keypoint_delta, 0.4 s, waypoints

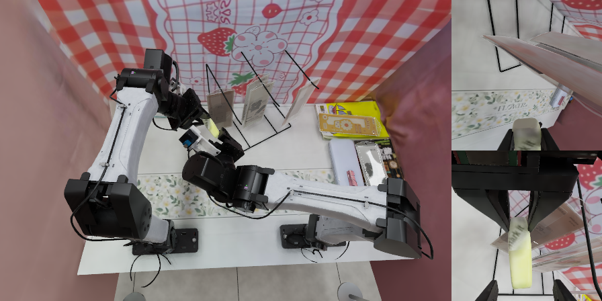R -16 562 279, -13 41 90, 68 -62 38, 50. L -56 572 344, 59 79 17, 70 -60 38, 24. Camera 799, 1 92 39, 100 -1 0

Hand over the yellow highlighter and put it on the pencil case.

R498506530482512484483509500 L500500500496504498504497502
